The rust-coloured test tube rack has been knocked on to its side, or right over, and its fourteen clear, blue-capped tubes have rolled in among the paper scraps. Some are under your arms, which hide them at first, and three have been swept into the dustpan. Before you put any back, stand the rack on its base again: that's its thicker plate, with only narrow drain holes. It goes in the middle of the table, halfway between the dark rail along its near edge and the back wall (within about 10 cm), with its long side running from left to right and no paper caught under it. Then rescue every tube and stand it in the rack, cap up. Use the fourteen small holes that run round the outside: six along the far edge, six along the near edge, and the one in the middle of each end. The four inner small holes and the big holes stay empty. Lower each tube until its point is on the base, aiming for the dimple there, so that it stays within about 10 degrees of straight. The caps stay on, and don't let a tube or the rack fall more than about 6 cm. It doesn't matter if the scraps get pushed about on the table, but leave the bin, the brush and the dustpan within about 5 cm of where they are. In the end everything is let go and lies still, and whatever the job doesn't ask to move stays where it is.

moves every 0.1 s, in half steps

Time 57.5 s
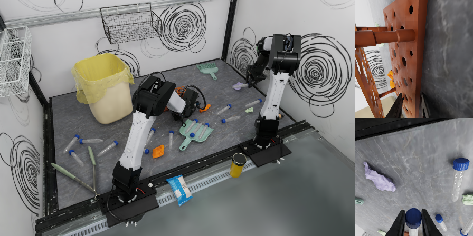C544 R595680499479597512525517405020 L494697469467555577521583449023

R439454506541456517490 L502446439492494494500
R437452511543454518490 L484432434487490492500
R437454511543454518490 L462432426482486491500
R437454511543454518490 L452442421477486488500
R435454512543454518490 L442464413474488489500
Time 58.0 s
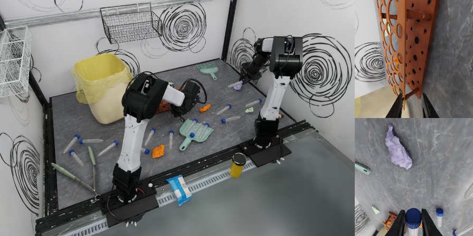C544 R585675499467592522547537420020 L492685460467562571530578445023

R434452510546454519490 L430478411470488491500
R432450511546454519490 L425484412470486491500
R432450509546454521490 L425482414472486490500
R430448511548454521490 L430482415472488490500
R432448509548454521490 L429486413472488490500
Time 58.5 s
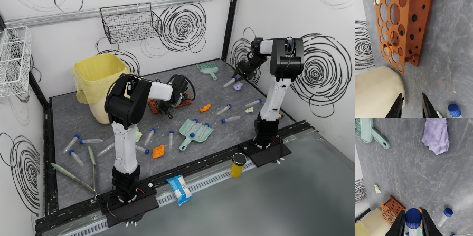C544 R574671499452583529561555443020 L478679447466574558541567438023

R431446507548452521490 L430488415472490490505
R431444507551452522490 L429490413471490488505
R430444505551452522490 L431492413471490488500
R430444503551452522490 L433492412471490488500
R430440503551452522490 L435494411469492489500
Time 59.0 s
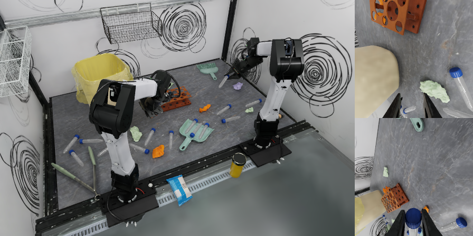C544 R564667499438573530567569473020 L464674435467583544553555436028

R429440501551452524490 L434498410469492489500
R430440499551452524490 L435500407467494489500
R430444497549452524490 L437502406467496489500
R430444497549452524490 L440502408467496489500
R431448494549452522490 L440506408467496489500
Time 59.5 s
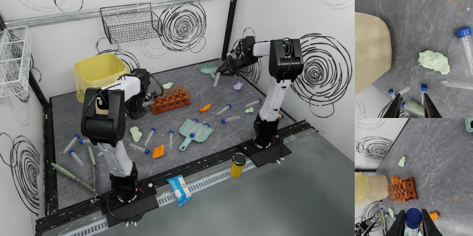C544 R552661499424560527564577508020 L449672423470591529565542436028

R431452494547452523490 L442512407465496488500
R432454496547452523490 L444518407464496486500
R432452496548452525490 L450532415464498484500
R432446498550452526490 L457542421465498482500
R432438498552452526490 L474562443470502484500
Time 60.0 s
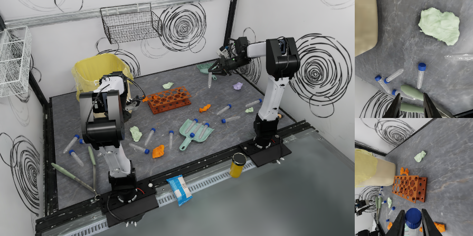C544 R541659497414549516551577538020 L435674412475596512574527439028

R432438498553452528490 L487580460472504486500
R433438494553452528490 L501586477480508489500
R434442491551452528490 L503580489489508493500
R434444489548452527490 L503550495496508495500
R436444489549452529490 L503528497499508496500
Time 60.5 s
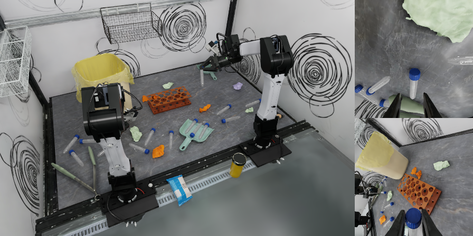C544 R529655497408539503531568566020 L433687409479598503576518437028

R436448484549454529490 L505512494497506497500
R437450480547454529490 L507510487495506497500
R437452480547454529490 L507510483492506496500
R437450480547454529490 L509510482492506496500
R440454477545456530490 L507510483492506496500
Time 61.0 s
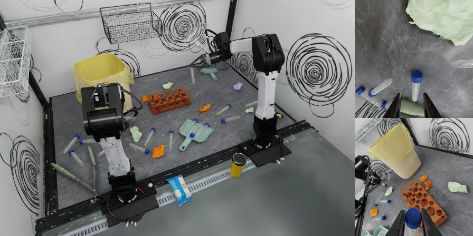C544 R516651497405530488504550587020 L433687410479598504575518436028

R441460472542456529490 L506508486495504497500
R442464470541456529490 L503504491
R442466470539458530490 L502502493
R446470467539458530490
R446472467537458530490
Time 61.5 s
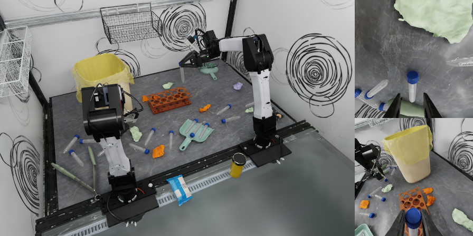C544 R503648494407525472478525594020 L433688408480598503574517435028

R448476468537460530490
R451482465535460531490
R460494464533462532490
R462502466533464532490
R478514471525470528490
